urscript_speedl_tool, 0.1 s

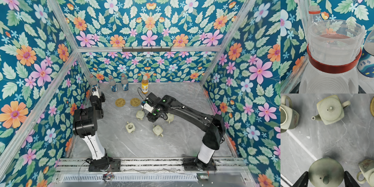R 75 723 371, -20 97 17, 65 0 76, 52. L -361 747 606, -26 19 95, 97 1 26, 61. Camera 888, -1 78 63, 100 1 0

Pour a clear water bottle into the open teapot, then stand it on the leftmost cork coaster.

speedl(in_tool([0.000, 0.000, 0.000, 0.00, 0.00, 0.00]), a=5) # right
rq_move(143) # right
speedl(in_tool([0.063, 0.017, -0.163, 0.54, -0.11, 0.30]), a=5) # left
rq_move(129) # left
